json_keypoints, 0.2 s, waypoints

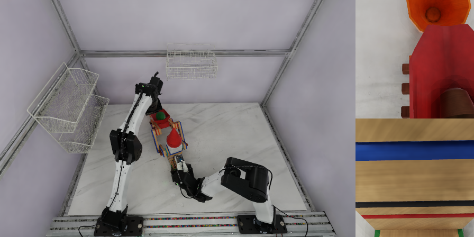R 269 49 13, 81 31 -50, 36 -93 0, 63. L 516 195 175, 36 14 -92, 36 -93 0, 16. Camera -127 62 878, 65 -1 -76, -2 -100 0
{"right": {"points": [172.0, 12.0, 73.5, 253.6, 88.1, 13.0, 283.6, 10.8, 13.1]}, "left": {"points": [473.1, 178.1, 285.9, 522.3, 177.9, 175.0, 509.6, 211.4, 175.1]}}

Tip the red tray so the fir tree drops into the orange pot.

{"right": {"points": [171.3, 11.8, 70.1, 259.8, 68.1, 8.2, 275.1, 29.3, 8.8]}, "left": {"points": [473.1, 180.9, 279.5, 518.9, 179.6, 167.2, 505.8, 213.2, 167.2]}}
